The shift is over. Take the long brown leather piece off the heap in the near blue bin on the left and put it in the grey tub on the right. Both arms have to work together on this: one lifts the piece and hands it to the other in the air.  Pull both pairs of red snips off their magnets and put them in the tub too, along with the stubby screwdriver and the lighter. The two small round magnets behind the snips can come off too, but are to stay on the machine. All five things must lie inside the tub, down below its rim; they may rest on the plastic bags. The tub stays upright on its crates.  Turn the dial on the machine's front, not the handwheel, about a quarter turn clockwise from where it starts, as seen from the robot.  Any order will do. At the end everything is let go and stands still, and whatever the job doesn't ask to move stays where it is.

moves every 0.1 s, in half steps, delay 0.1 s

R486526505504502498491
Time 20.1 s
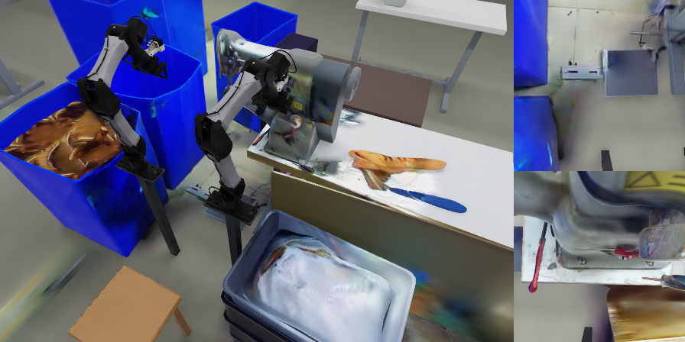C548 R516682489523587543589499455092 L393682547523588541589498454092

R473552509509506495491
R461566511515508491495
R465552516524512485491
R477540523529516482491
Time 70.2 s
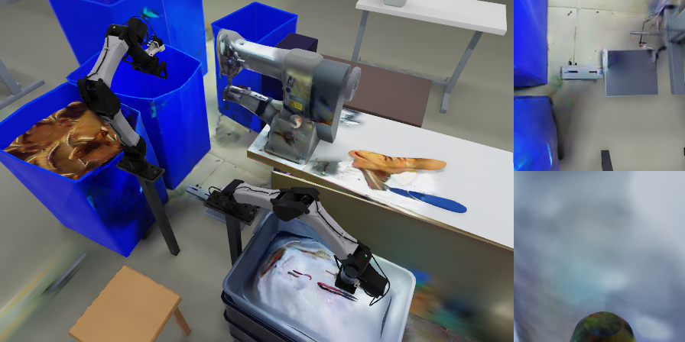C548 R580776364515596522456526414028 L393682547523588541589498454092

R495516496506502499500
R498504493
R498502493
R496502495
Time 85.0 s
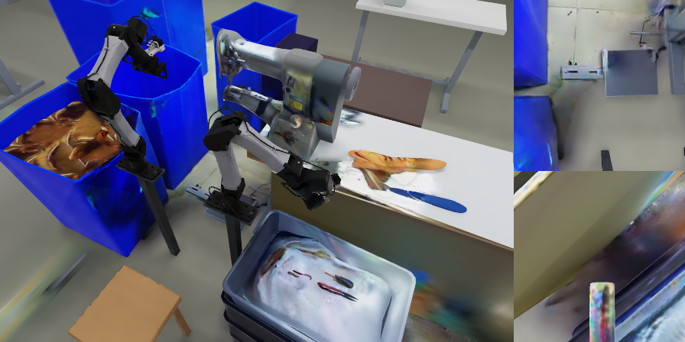C548 R556738419550584519530504405011 L393682547523588541589498454092

R482496418499532489500
R485500418497534490500
R485506418496534489500
R486510423497532490500
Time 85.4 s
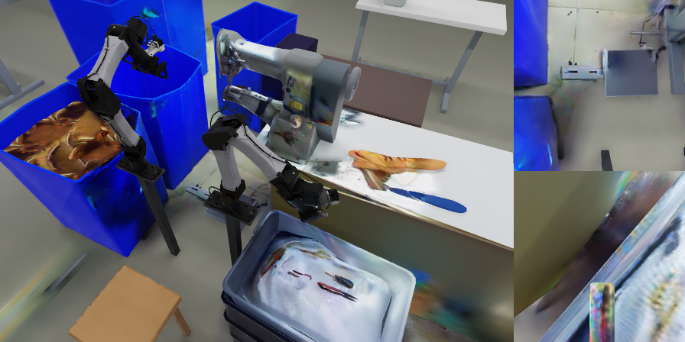C548 R553740406554584509513503401011 L393682547523588541589498454092

R486520423497534490500
R488528420498536493500
R488534427498534493500
R490544431498536493500
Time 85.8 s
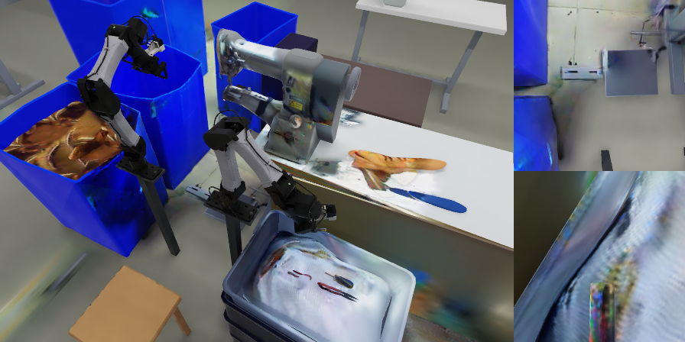C548 R550745395555584499495503400011 L393682547523588541589498454092

R493548434496536492500
R496548436496536492500
R500554437495536491500
R502556438493538490500
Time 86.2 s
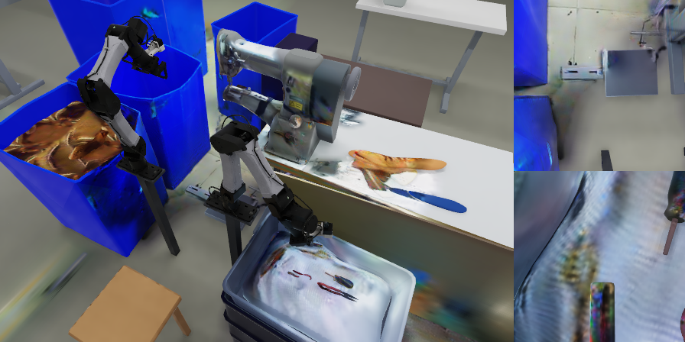C548 R548756387552585491478503402011 L393682547523588541589498454092

R502560441493538490500
R504534452493528490500
R506524456491524488500
R508520460490520487500
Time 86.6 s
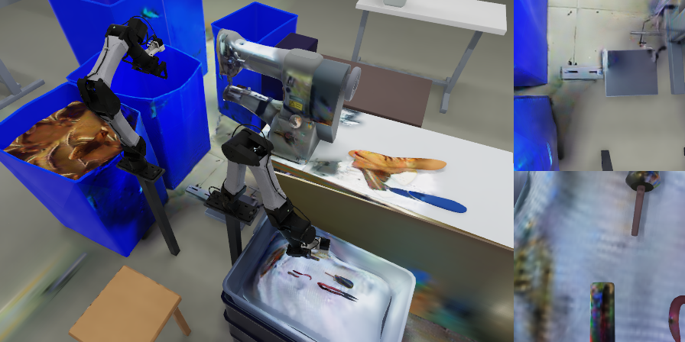C548 R548766382550585484465503406011 L393682547523588541589498454092

R502530464493520490500
R496532472495518494500
R499514474493514492500
R501506478493510490500
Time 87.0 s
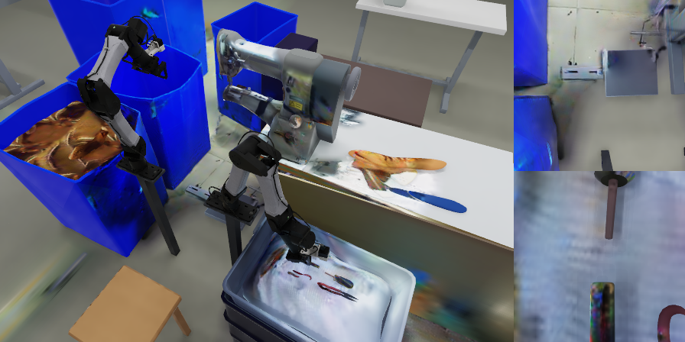C548 R548772379549585479458502409011 L393682547523588541589498454092

R501506483495506491500
R499512489495504494500
R497512490496504495500
R497510490496504495500
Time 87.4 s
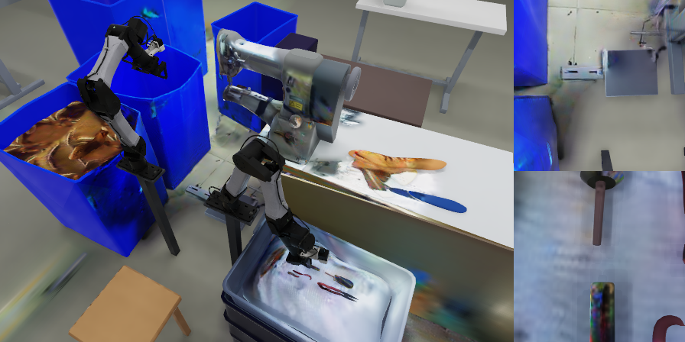C548 R548775378550584478457502410011 L393682547523588541589498454092

R499510492496504495500
R498508493496504495500
R498502493496504495500
R496496495496502495500
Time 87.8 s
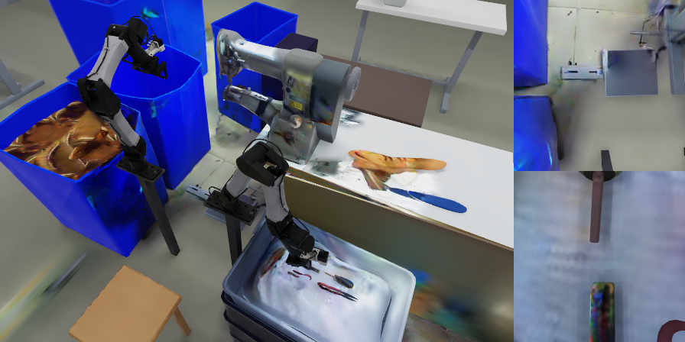C548 R548777378550583478457502410011 L393682547523588541589498454092

R498494493496502495500
R496494495
R496496495
R498494496
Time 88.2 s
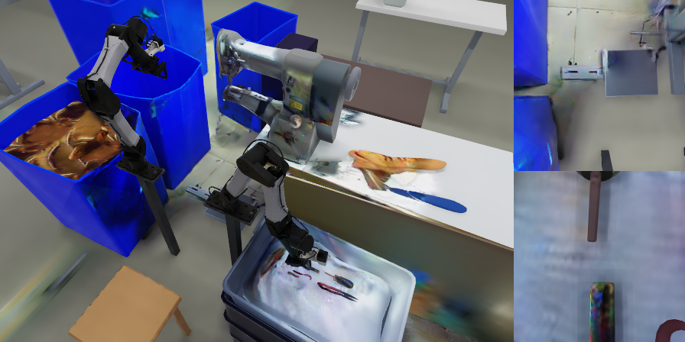C548 R548777377551583477456502410011 L393682547523588541589498454092

R501494496
R500496497
R501496498
hold
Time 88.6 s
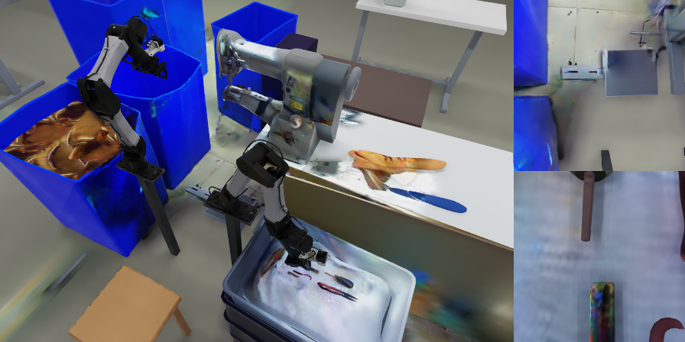C548 R548777377552582476456501410011 L393682547523588541589498454092

hold
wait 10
R500498500500500500514
R500498500500500500514
R500498500500500500510
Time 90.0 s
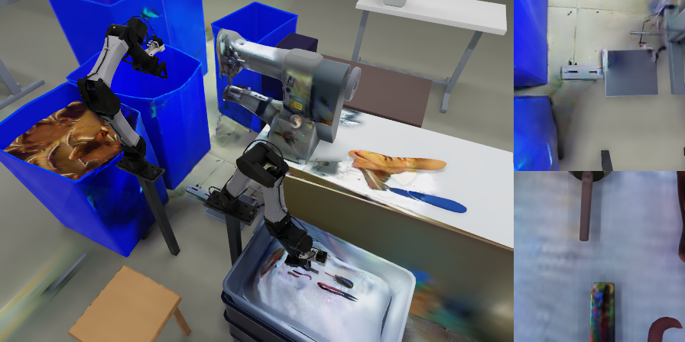C548 R548777377552582476456501410023 L393682547523588541589498454092

hold
hold
hold
R501470506500496497500
R501442511501492496500
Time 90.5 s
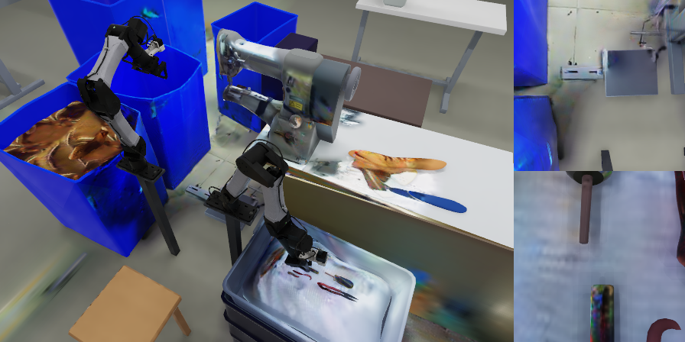C548 R548776377552582475456501410024 L393682547523588541589498454092

R502418517500488493500
R500438520504488495500
R495454539508478496500
R493462552511470496500
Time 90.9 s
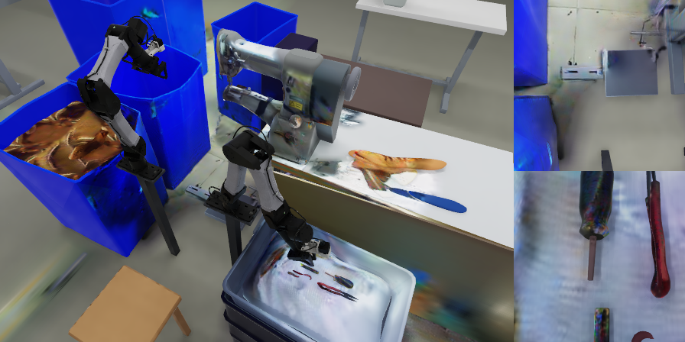C548 R550761377559576473458500409024 L393682547523588541589498454092

R493454558509466492500
R498442562507462485500
R502438567508460483500
R500448566508460486500
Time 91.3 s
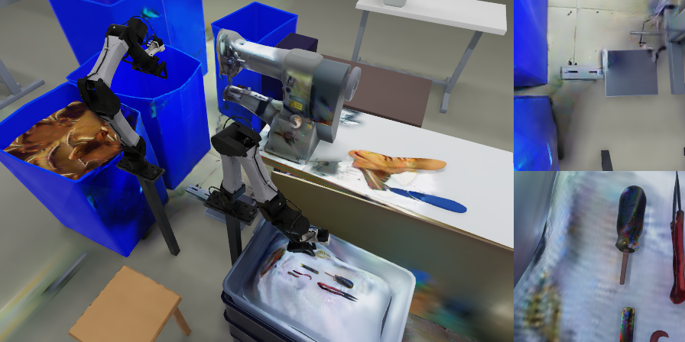C548 R550750383568571482471503404024 L393682547523588541589498454092

R500450573509460485508
R499452580508458483508
R500458578507460485500
R501460581507460485508 L474516498
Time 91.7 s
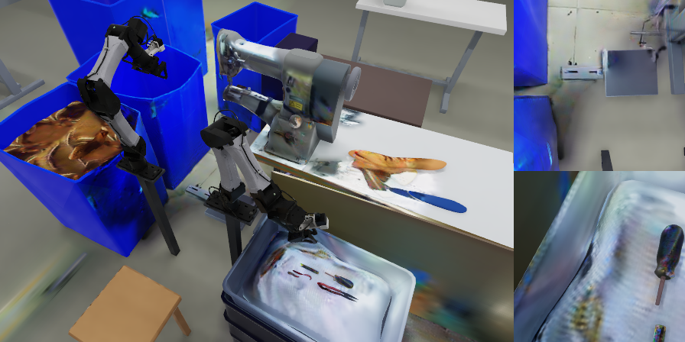C548 R551740391577564493487505401031 L393682547523588541589498454092

R502464582507460485508 L449532494503498500500
R501466587507460485505 L429544491506498499500
R501476574507466488500 L448526493510504500500
R501476574507466488511 L456518499514508498500
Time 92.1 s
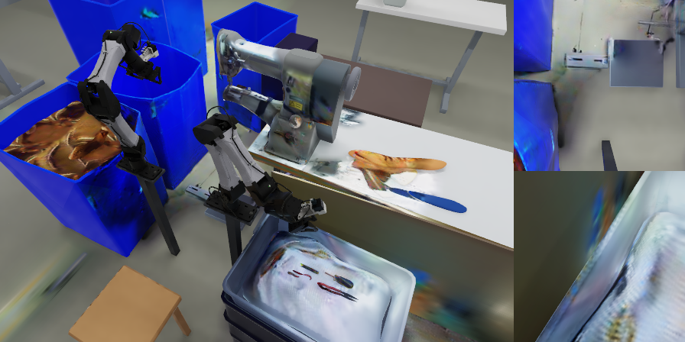C548 R551733400583556504501505400039 L383690545520590540591498460092

R500476578507464488510 L453522502517510498500
R500468588505462484506 L437538500514508498500
R500474573505468486500 L456526499514510498500
R498476574505468486512 L459522501516512499500
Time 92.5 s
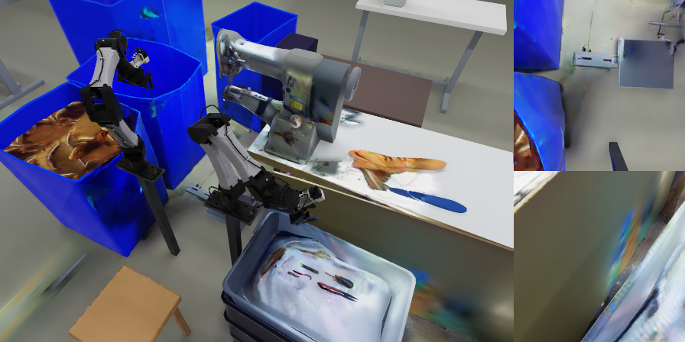C548 R551728409586550514514505401049 L372696544519589542592498461092

R499476577505466486511 L453524502516514499500
R497472589505462484506 L438534498516510499500
R499474570505468486500 L457526500513512500500
R498474569504470485510 L460526500516514499500
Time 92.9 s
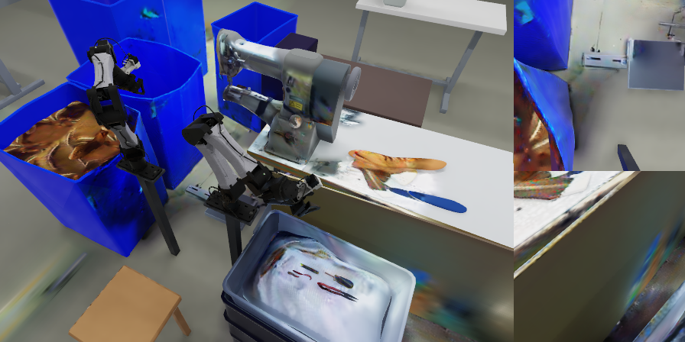C548 R551723419586543526527504404060 L362702543519588544593499462092

R497472573504468485510 L454526500516514499500
R495466585503466480506 L438536498516510499500
R497468566503472482500 L457528500513510500500
R496470565503472482509 L459532504513512500500
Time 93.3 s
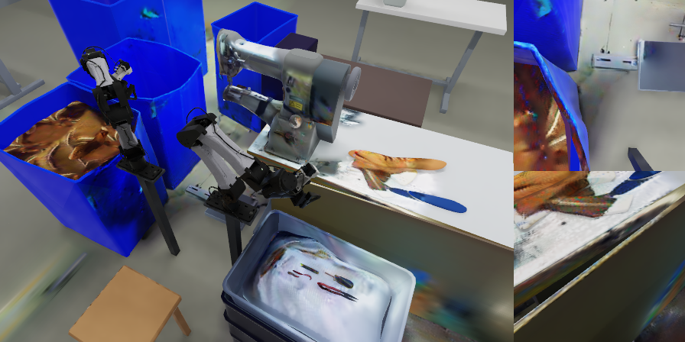C548 R550720429585538537540501408070 L353706541518586548593502462092

R496468568503470482508 L451538505511512499500
R492464580504466478505 L436548501510508497500
R494468564503472482500 L452538503508510496500
R491468561503474480506 L455538503510512497500
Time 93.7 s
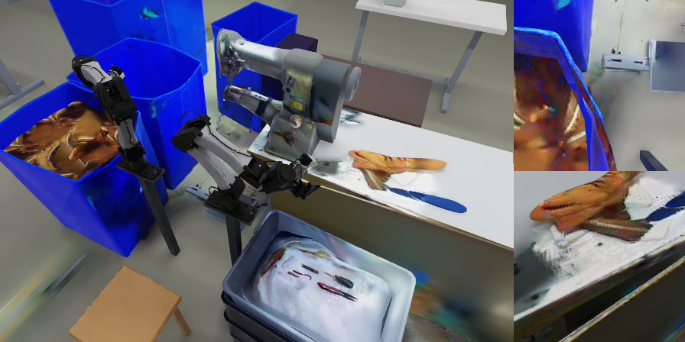C548 R549716438582531548551498414078 L343712540518585550593503463092

R489468567503472480506 L452538503512512497500
R483466578503468477500 L438550498512508497500
R488470561502474481500 L456542499511508496500
R485470559502474481500 L457540500511508496500
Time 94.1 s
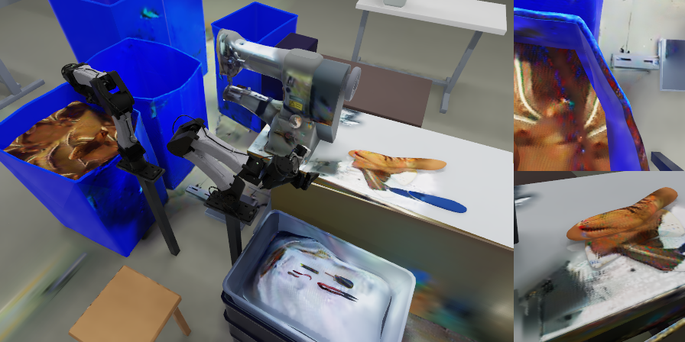C548 R547713448578524558560493421083 L333719539518584552593504462092

R482470562502472481500 L453540502512510497500
R476472575501468478500 L441550498511508496500
R481474558502474481500 L456542499509506495500
R478476559502474481500 L457540500510508497500
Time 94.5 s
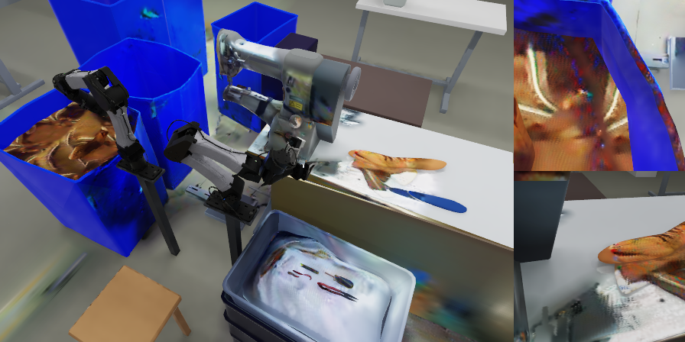C548 R544710458572518567569488429083 L323726538518583553592504462092

R474474563503474480500 L453538502512508497500
R467474576503470477500 L441548498511506496500
R475478556502478481500 L452536501511506496500
R479476550500480480500 L448530503513508500500
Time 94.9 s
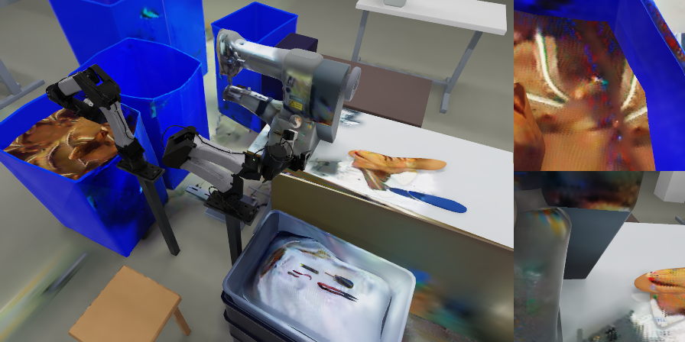C548 R538708468562512578578483440083 L315734537520582554592503461092

R479474554501480478500 L442528506514508501500
R473476565500476477500 L430540502514508501500
R479484550501482483500 L449534501511506499500
R491486548501486483500 L453536499511508499500
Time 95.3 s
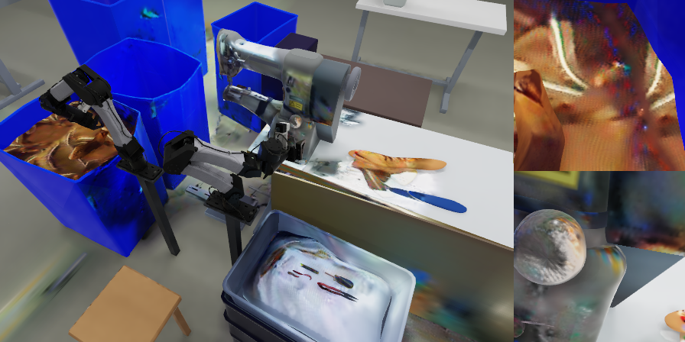C548 R533704478552506586584476451083 L306741536520581555591505459092

R495488552501488483500 L452536501511510499500
R494490566499486482500 L440548499511510499500
R498488549499490484500 L456540499510508497500
R514482538499498484500 L460544497508508496500
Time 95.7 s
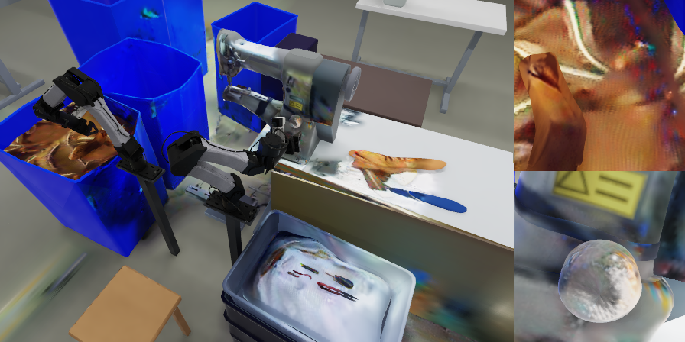C548 R530706487543505590588474460083 L297749535521580556590507456092

R523476535501502483500 L458546496508510496500
R530478540501502486500 L449554494508510496500
R526470535502502484500 L465548493508508493500
R529462528503504482500 L475542493508508493500
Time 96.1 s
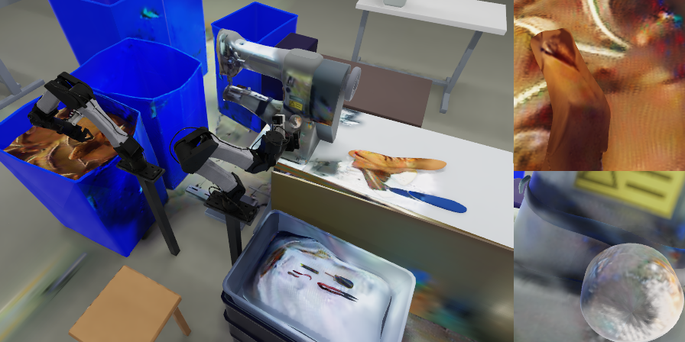C548 R531708492542507591588474461083 L289757534522580555588508453092

R527462524503504482500 L480534497508508493500
R527466524502504484500 L480532497506506492500
R524472521503502487500 L486530495506506489500
R523472520503502487500 L495526494504504488500
